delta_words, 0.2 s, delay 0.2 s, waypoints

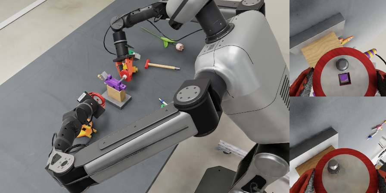R -91 880 939, 19 68 -70, 64 -63 -44, 59. L -197 874 781, 17 51 84, -72 -52 46, 60. Camera 983, 0 74 67, 100 0 0

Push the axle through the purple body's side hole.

R right 6 up 1 away 8 tipaway 0 close 41 L right 0 tipaway 0 close 41
